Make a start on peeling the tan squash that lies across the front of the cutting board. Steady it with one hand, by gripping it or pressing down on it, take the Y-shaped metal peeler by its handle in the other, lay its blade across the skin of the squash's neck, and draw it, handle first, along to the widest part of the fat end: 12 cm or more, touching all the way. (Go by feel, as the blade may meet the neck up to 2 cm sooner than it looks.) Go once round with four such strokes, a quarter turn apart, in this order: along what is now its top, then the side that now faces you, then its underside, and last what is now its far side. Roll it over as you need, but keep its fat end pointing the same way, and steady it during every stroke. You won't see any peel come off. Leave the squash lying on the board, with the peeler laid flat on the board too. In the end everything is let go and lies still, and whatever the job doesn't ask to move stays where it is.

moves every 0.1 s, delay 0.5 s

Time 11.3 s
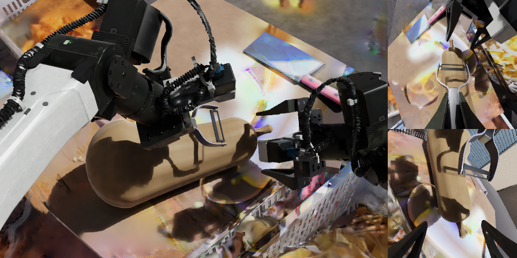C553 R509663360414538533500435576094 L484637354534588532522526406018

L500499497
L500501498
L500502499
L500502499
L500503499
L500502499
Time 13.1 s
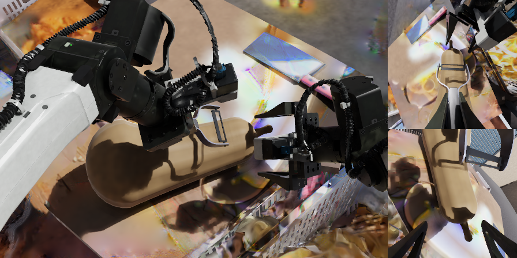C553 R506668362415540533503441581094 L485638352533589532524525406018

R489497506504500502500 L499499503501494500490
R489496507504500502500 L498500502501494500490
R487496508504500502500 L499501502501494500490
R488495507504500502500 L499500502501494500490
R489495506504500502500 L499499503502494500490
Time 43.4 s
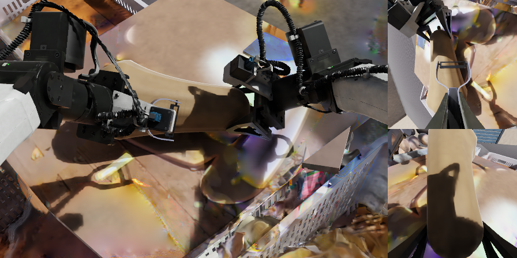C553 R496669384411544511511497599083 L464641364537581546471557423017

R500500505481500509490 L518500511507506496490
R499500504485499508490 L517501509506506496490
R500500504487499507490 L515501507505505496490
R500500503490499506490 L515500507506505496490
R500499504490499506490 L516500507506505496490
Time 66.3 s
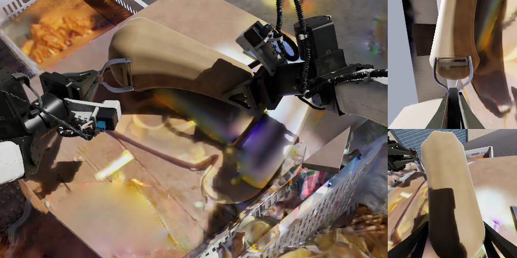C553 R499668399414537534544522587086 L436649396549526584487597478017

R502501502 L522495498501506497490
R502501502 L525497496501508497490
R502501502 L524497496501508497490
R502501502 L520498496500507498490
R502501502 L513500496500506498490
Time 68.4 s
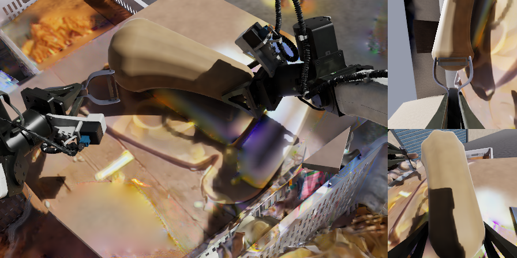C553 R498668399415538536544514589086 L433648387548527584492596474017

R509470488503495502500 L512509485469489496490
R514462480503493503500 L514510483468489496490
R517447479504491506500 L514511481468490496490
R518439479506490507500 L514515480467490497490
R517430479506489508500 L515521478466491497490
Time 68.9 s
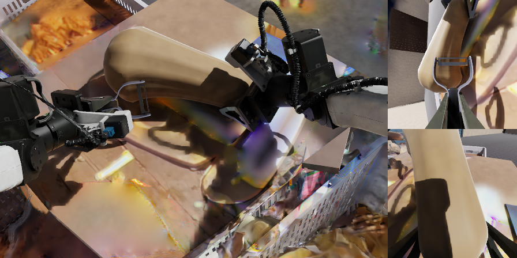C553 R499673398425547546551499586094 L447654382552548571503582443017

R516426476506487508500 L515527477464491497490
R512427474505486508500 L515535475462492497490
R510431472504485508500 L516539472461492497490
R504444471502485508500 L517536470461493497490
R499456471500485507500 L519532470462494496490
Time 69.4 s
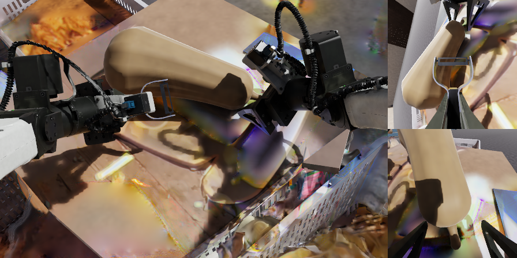C553 R510671395430551550557498582094 L459652378555561557513561422017

R493466472500485507500 L520533470463495495490
R490471473500485507500 L519538469464496495490
R489471475500485508500 L511544471470497497490
R489468477501485508500 L504546474476497499490
R489467478502486508500 L497541479482498501490
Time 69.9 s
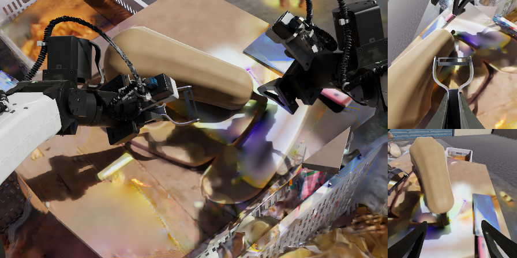C553 R518655394430548553557494582094 L470657375559572537521531407017

R489466479502486508500 L494538483487498502490
R489468481502487508500 L493535485489499503490
R489474483501488508500 L493534486491499503490
R489485486500490506500 L493528488492500503490
R491496487498491505500 L493524488492500503490
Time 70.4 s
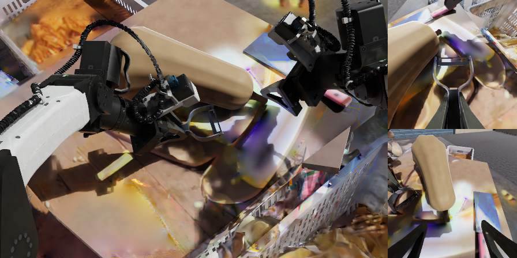C553 R519656392429550550556496583094 L477667371564574521525506403017

R493502490497493504500 L493521488493500503490
R495502493498495503500 L493519488493500503490
R497502496499498502500 L493519488493500503490
R499503499 L493519488493500503490
R500502501 L493518488493500503490
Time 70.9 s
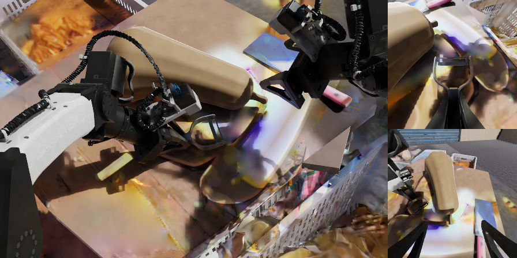C553 R517647390424544547550495587094 L477672369564575519526503403017

R499499503 L494515489494500503490
R500499503 L495509492495500503490
R500499503 L496504495497500502490
R500499503 L497501498
R500499503 L497501498
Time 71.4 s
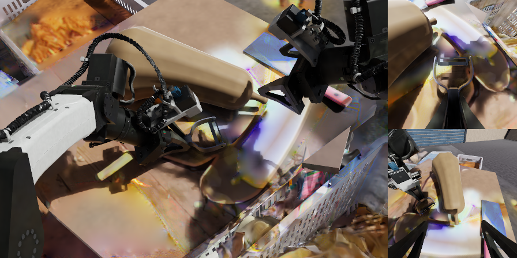C553 R516648387420544542546499589094 L477674369564575518526501403017

R500499503 L498501498
R500500502 L498501498
R500500502 L498501498
L498501499
R500502501 L498501499
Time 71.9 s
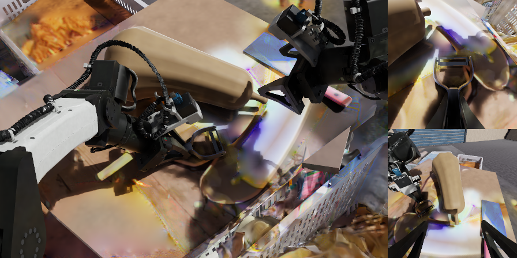C553 R516648387420543542546498589094 L476676367563576515525498403017

R500502501
R500502501
R500502501
R500502500
R500502500
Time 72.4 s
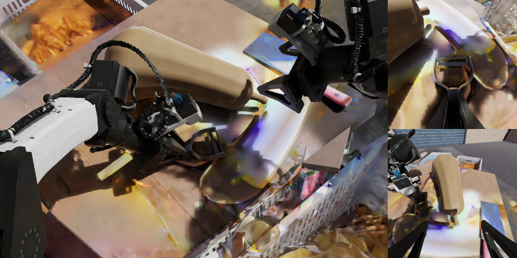C553 R516647387420543543546498589094 L476676366563576514525497403017

hold
hold
hold
L499501501500500501530
L499501501500500501530
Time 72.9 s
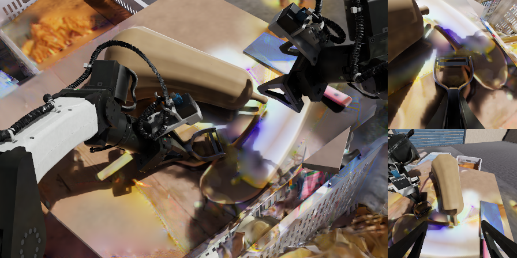C553 R516647388421543543547498588094 L476676366563576514525497403017

L499501501501500501524
hold
L500501502
L500501502
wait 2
L499492501
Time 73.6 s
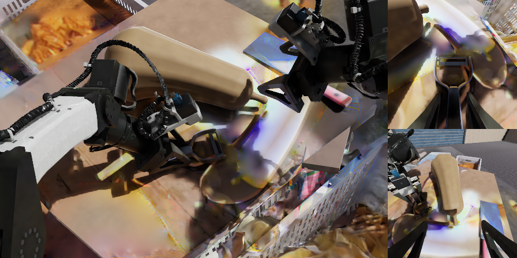C553 R516647388421543543547498588094 L476676366562577514525497403045

L498482501
L496471500
L494460500
L490444499
L488429500503500497500
L487416501505500496500
L488409500506501495500
L494425498506501495500
L499445495504502495500
L502463493502502495500
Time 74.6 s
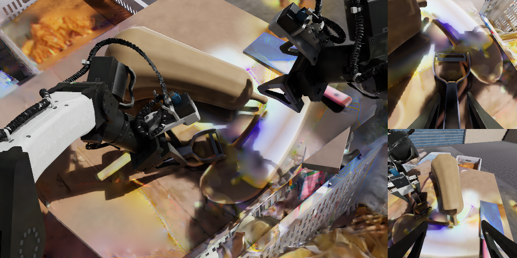C553 R516647388421543543547498588094 L473673365559580511526493404045

L504468496503502495500
L504468500504502495500
L504468502505501495500
L505470502505501495500
L504477500504501495500
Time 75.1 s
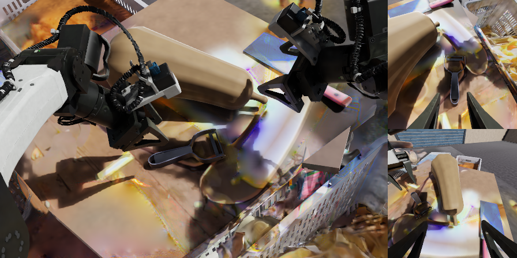C553 R516647388421543543547498588094 L469658365558580512527495404045

L504483500503501496500
L502491501502501497500
L501497501
hold
hold
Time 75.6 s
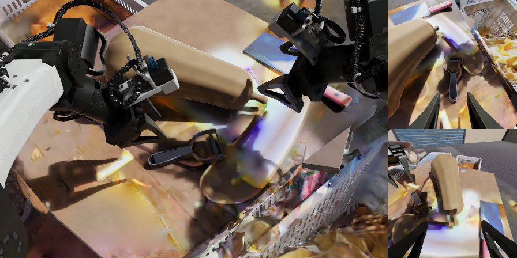C553 R516647388421543543547498588094 L469653365560579513526497403045

hold
L500502500
hold
hold
hold
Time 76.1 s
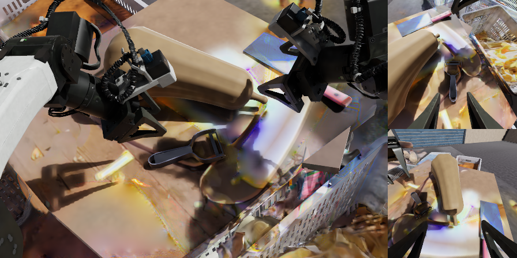C553 R516647388421543543547498588094 L470650365562577514525498403045

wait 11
L500502499
L500502499
hold
hold
hold
hold
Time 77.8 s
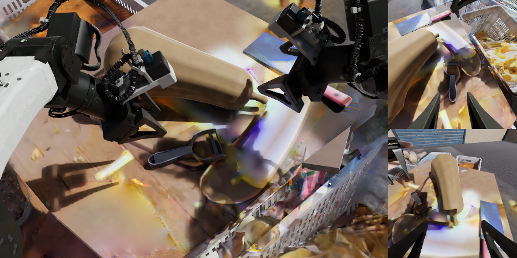C553 R516647388421543543547498588094 L470650365562577514525497403045

done
